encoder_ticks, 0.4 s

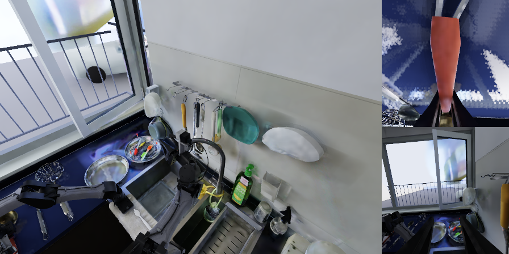R joints 14 66 59 54 -67 48, 212 -13 504, 3 95 30, 100 -1 -7, 50. L joints 159 150 135 -70 14 -113, -472 454 18, 2 24 -97, -100 -1 -3, 18. Camera -95 -428 984, 57 52 -63, 67 -74 -1
2212,2796,2722,2659,1285,2596,50,3855,3760,3590,1250,2208,762,18

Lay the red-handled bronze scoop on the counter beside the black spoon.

2212,2796,2722,2659,1285,2596,50,3855,3760,3596,1238,2208,763,0
